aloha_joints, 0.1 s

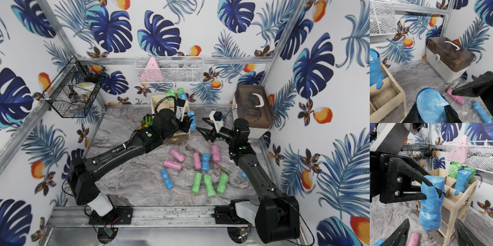R joints 6 68 47 16 -51 -6, 336 -137 311, 54 84 -6, 84 -54 2, 61. L joints -49 96 86 -2 -5 -12, 370 -88 333, 71 -66 -24, -64 -75 18, 26. Camera -116 -58 886, 62 0 -78, 0 -100 0
[-0.847, 1.682, 1.493, -0.037, -0.088, -0.216, 0.28, 0.111, 1.182, 0.824, 0.279, -0.891, -0.096, 0.65]

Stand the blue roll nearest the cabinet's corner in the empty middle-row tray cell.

[-0.765, 1.703, 1.603, -0.131, -0.016, -0.175, 0.00, 0.072, 1.105, 0.721, 0.301, -0.820, -0.053, 0.66]
